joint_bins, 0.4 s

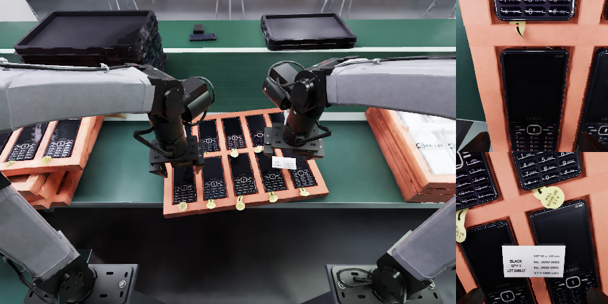R joints 33 96 69 -55 7 38, 281 -144 76, 16 -2 -99, -10 -99 1, 85. L joints -39 98 70 -61 1 -47, 238 123 68, -1 0 -100, 14 -99 0, 72. Camera -76 3 548, 61 1 -79, 0 -100 -1

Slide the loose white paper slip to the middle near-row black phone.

127 136 117 146 128 127 235 127 131 116 143 128 127 201
